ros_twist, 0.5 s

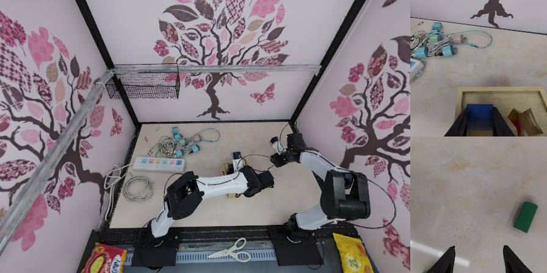R 357 -315 99, 47 9 -88, 38 -92 11, 56. L 270 -49 175, 85 20 -49, 23 -97 -1, 28. Camera -139 85 884, 65 -1 -76, -2 -100 -1

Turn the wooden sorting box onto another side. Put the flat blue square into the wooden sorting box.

right_twist: {linear: {x: 0.028, y: -0.093, z: -0.043}, angular: {x: 0.16, y: -0.21, z: -0.42}}
right_gripper: {position: 0.057}
left_twist: {linear: {x: 0.001, y: -0.001, z: 0.002}, angular: {x: -0.01, y: -0.01, z: 0.00}}
left_gripper: {position: 0.000}
